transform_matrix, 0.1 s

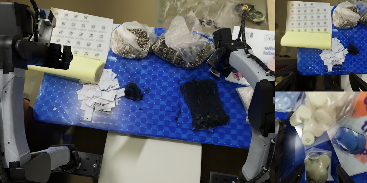R 477 -225 23, 28 -18 -94, -54 -84 1, 60. L 284 350 320, 48 0 -88, -2 -100 -1, 93. Camera -15 56 900, 35 6 -93, 14 -99 -1
right matrix: 0.797 -0.535 0.280 0.477 -0.502 -0.845 -0.184 -0.225 0.335 0.006 -0.942 0.023; gripper: 0.060
left matrix: 0.877 -0.019 0.481 0.284 -0.020 -1.000 -0.004 0.350 0.481 -0.006 -0.877 0.320; gripper: 0.093

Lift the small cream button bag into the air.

right matrix: 0.805 -0.520 0.286 0.476 -0.488 -0.854 -0.178 -0.221 0.337 0.004 -0.942 0.010
